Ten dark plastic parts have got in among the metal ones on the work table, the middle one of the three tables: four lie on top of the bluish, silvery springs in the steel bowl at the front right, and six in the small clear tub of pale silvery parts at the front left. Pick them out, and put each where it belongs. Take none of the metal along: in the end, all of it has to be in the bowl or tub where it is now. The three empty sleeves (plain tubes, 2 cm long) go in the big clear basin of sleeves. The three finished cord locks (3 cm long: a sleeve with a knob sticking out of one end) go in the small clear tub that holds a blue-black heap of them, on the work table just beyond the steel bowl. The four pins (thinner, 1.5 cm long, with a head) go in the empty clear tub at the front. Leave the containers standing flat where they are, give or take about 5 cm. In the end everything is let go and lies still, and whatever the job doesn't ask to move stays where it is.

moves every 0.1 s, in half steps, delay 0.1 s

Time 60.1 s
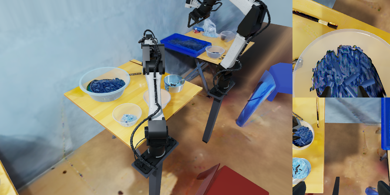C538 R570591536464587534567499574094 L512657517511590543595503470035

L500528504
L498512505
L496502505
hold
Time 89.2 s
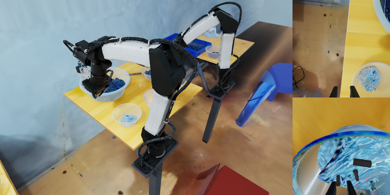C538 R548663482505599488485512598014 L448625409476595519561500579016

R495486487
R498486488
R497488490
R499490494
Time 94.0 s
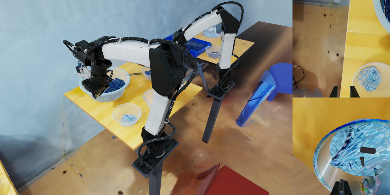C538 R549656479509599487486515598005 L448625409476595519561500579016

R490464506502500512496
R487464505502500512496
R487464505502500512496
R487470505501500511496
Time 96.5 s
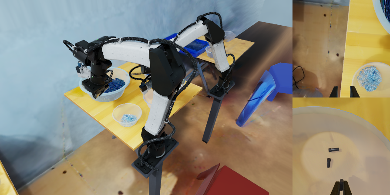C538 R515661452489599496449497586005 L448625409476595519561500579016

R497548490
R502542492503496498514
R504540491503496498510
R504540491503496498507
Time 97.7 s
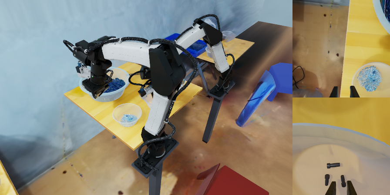C538 R514668450488599497447495585015 L448625409476595519561500579016

R505480504
R508462507
R517424518496504497500
R523384529494508497500
R538344548490516494500
R546322566483526491500
R574352592480534484500
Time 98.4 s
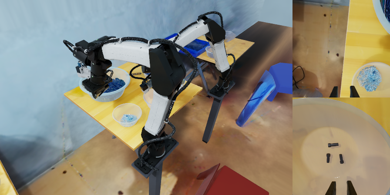C538 R517660453490600498448496585015 L448625409476595519561500579016

R602390605476536474500
R622458608478534469500
R631512603477530467500
R619556582481520474500
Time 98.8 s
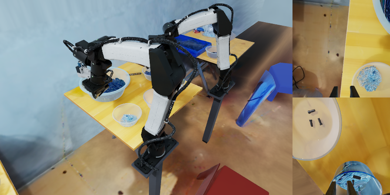C538 R528643473496600492467506594015 L448625409476595519561500579016

R593574565482512485500
R551566538486504499500
R515556523490500510500
R490536510491500517500
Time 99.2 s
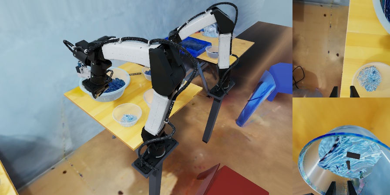C538 R546657485511599488477515596015 L448625409476595519561500579016

R486528503493500516500
R484512500492502511500
R487502498491502509500
R492494498491504505500
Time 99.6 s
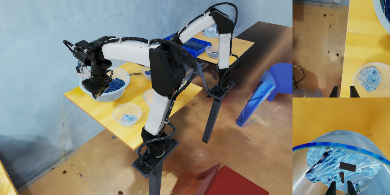C538 R545663486507599488474513596015 L448625409476595519561500579016

R498494497490504503500
R502494495491504500500
R502494495491504500500
R503494496493504499500
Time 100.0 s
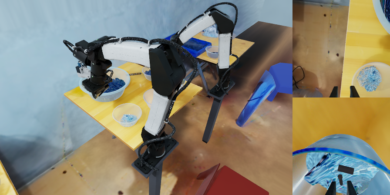C538 R544663486505599487474514596015 L448625409476595519561500579016

R503494496
R503496496
R503496496
R503496498
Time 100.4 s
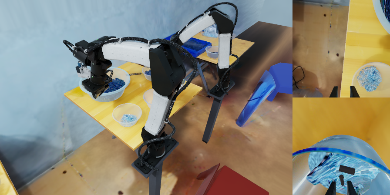C538 R544663486504599484476516596015 L448625409476595519561500579016

R504496500
R504496500
R503496501
hold
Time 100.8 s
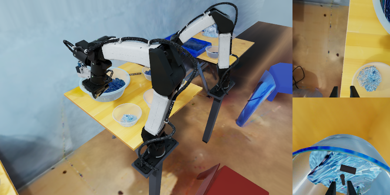C538 R544663485505599484476517596015 L448625409476595519561500579016

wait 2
R497498502
R497498502
R499502503
R504508503501500497500
R505514502500500496500
R508520502498500492500
R510526501499500489500
R514534501498500488500
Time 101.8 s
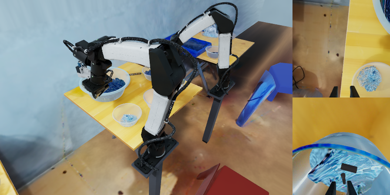C538 R545663485506598484476517596015 L448625409476595519561500579016

R512530500499500489500
R509522500500500491500
R507518501499500494500
R507518501499500494500
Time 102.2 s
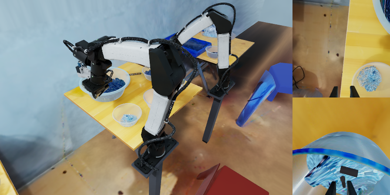C538 R546664485509598483477518595015 L448625409476595519561500579016

R507518501499500494500
R507518501499500494500
R505514502
R505514502
R505514502
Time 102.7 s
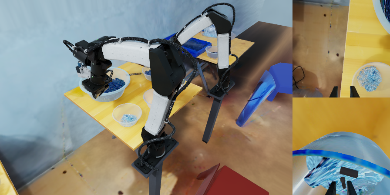C538 R546665485509598482477519595015 L448625409476595519561500579016

R505514502
R505514502
R505514502
R505514502
R505514502
R505514502
R505514502
R503504505502500499500
R498496508502500503500
R498496508
R498496508
R498496505
R498496505
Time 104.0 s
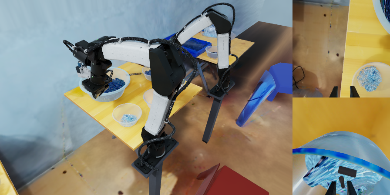C538 R546665486509598482478520596015 L448625409476595519561500579016

R498496505
R498496505
R497496504
R497496502
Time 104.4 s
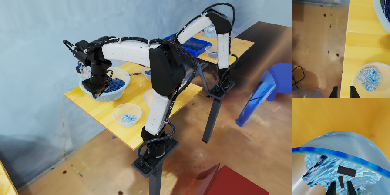C538 R546665486509598482478520595015 L448625409476595519561500579016

R498496501
R498496501
hold
hold
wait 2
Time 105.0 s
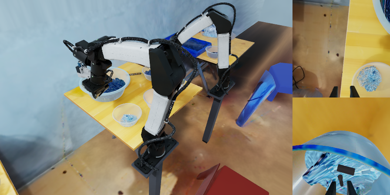C538 R546664486508598482477519595015 L448625409476595519561500579016

R502508499501500497500
R502512499
R503516498499500494500
R507520496498500492500
R505518497498500492500
